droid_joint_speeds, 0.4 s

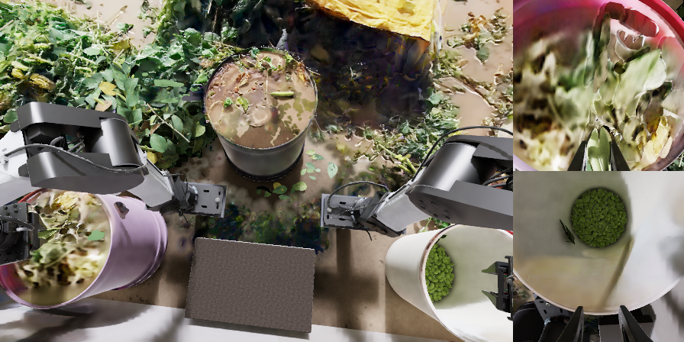R joints -122 82 68 -77 0 -29, -125 -426 334, 1 2 -100, -100 6 -1, 34. L joints 118 83 73 -73 1 8, -122 470 357, -5 12 -99, 95 32 -1, 22. Camera -83 -1 923, 23 7 -97, 9 -99 -5

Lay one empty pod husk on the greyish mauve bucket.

[0.00, -0.01, 0.00, -0.02, 0.01, 0.00, 0.64, 0.01, 0.01, -0.11, 0.12, 0.00, 0.02, 0.79]
